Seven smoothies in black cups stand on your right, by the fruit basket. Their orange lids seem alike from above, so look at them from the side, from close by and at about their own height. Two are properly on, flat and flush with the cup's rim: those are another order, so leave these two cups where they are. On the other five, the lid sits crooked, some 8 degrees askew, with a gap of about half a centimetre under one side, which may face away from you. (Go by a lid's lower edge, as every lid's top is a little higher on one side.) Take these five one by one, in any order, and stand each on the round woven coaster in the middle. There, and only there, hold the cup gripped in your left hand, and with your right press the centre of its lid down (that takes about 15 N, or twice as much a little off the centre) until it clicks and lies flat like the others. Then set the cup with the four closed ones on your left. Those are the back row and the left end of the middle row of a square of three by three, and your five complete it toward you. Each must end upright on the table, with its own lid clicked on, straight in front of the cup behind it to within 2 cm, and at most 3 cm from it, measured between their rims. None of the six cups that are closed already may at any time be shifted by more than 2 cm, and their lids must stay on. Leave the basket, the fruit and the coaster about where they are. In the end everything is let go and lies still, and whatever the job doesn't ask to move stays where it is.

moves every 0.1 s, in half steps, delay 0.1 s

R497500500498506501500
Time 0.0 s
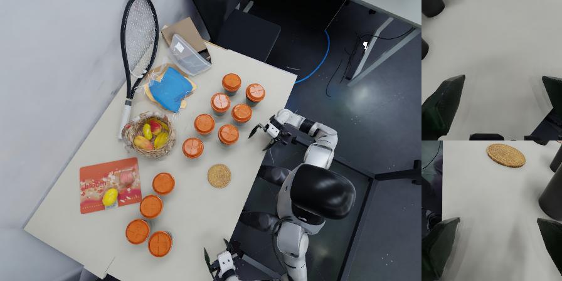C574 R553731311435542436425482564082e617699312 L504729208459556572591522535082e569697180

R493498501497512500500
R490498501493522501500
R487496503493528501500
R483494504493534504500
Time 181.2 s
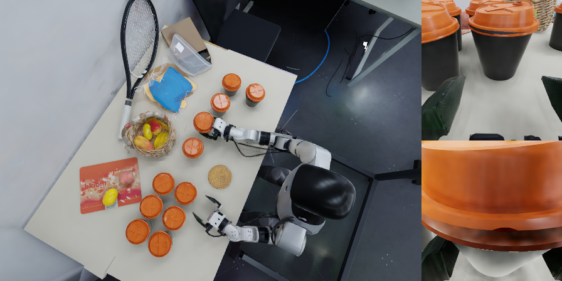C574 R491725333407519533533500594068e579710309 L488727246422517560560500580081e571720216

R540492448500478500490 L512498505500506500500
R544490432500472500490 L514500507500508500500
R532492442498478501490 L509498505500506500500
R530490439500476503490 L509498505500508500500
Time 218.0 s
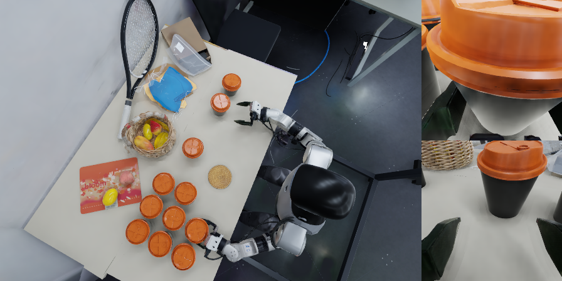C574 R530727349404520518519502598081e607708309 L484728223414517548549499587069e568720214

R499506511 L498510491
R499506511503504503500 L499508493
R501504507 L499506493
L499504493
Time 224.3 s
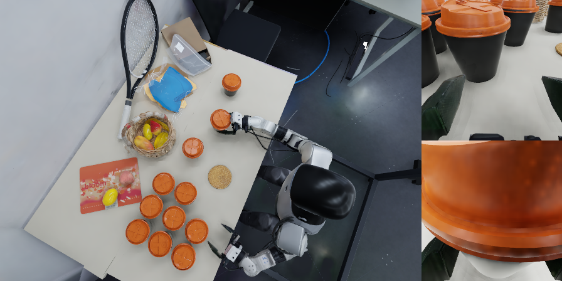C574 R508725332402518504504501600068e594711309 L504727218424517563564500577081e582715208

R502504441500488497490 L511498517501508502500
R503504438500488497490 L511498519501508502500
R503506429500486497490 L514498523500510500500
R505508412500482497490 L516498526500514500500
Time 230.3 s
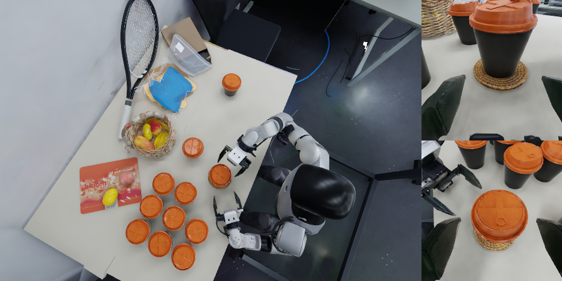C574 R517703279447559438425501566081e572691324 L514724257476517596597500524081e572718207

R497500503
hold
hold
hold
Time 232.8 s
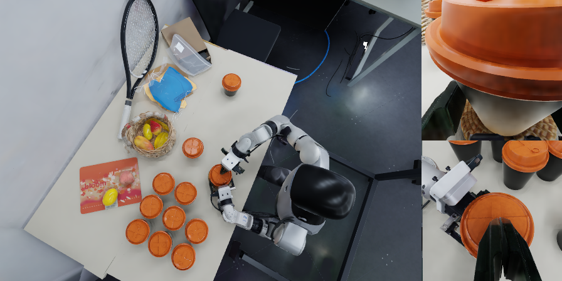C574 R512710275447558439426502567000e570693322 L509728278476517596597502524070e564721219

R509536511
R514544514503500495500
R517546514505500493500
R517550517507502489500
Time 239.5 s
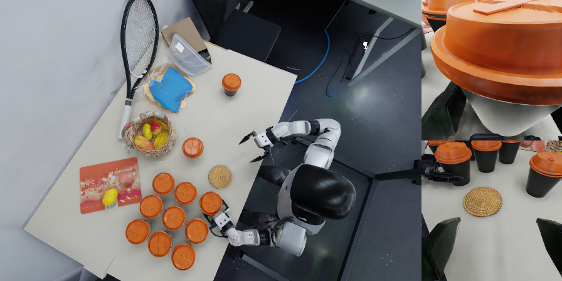C574 R536710296420541456453502588081e617692318 L498730249440517578579500561070e573719215

L498498501501500502512
L503498495500500500509
L509498489
L518498477
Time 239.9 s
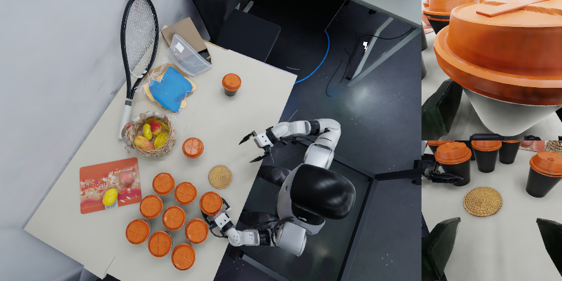C574 R536710296420541456453502588081e617692318 L498730249439517578579500561081e573719214

L522496471
L531492459500502503500
L531488456
L525488464500504503500
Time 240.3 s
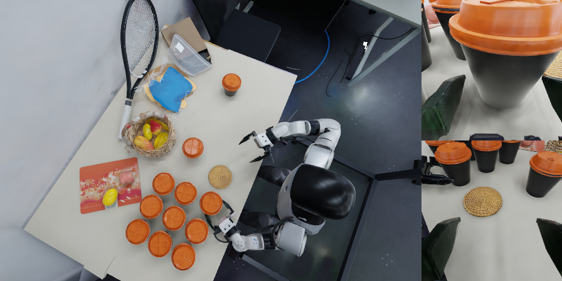C574 R536710296420541456453502588081e617692318 L503730243440518578579499561081e577718212

L520484471
L518486475
L516486476500502503500
L513488478
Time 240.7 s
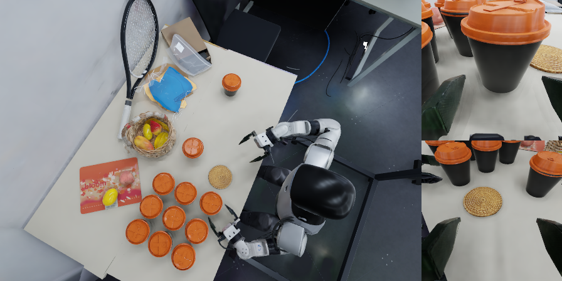C574 R536710296420541456453502588081e617692318 L507728239441517579580499560081e580716210

L510492484
L510484484498502501500
L510476484
L507482486
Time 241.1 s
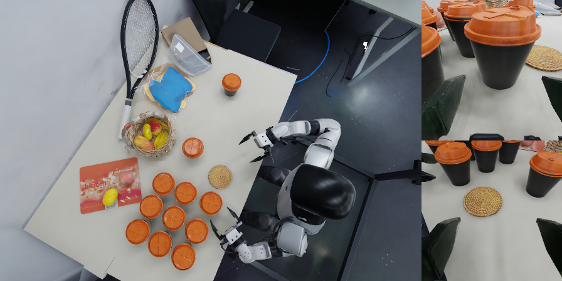C574 R536710296420541456453502588081e617692318 L509726236442515580581500559081e581715209

L504492492
L501498494
L501500494
L501502494
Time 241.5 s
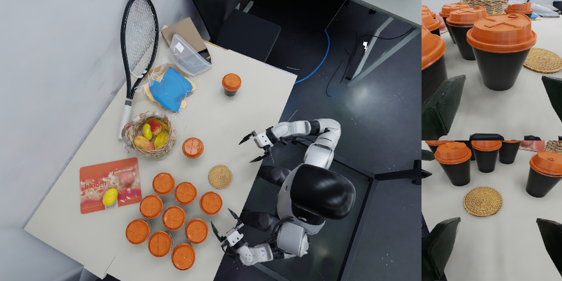C574 R536710296420541456453502588081e617692318 L509724235442515580581500559081e582715208

L502502496
hold
hold
hold
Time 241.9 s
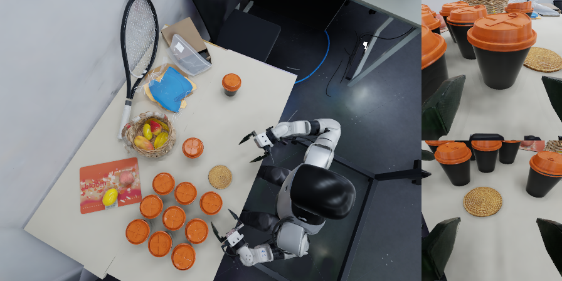C574 R536710296420541456453502588081e617692318 L509724235442516580581500559081e582715207

hold
hold
hold
hold
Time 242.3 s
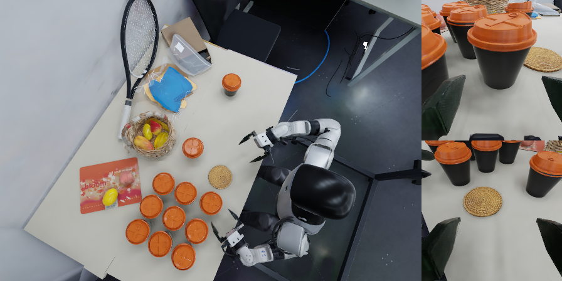C574 R536710296420541456453502588081e617692318 L509724235442516580581500559081e582714207

hold
hold
hold
hold
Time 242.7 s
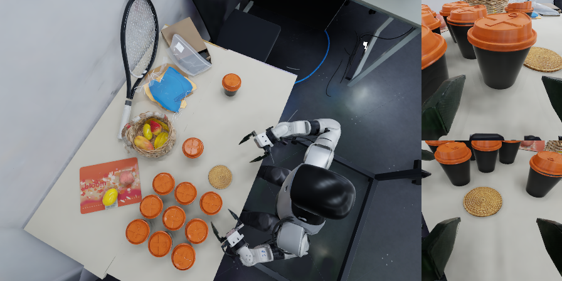C574 R536710296420541456453502588081e617692318 L509724235442516580581500559081e582714207

hold
hold
hold
hold
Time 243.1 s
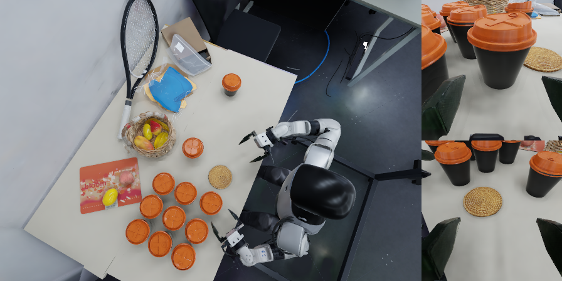C574 R536710296420541456453502588081e617692318 L509724235442516580581500559081e582714207

done
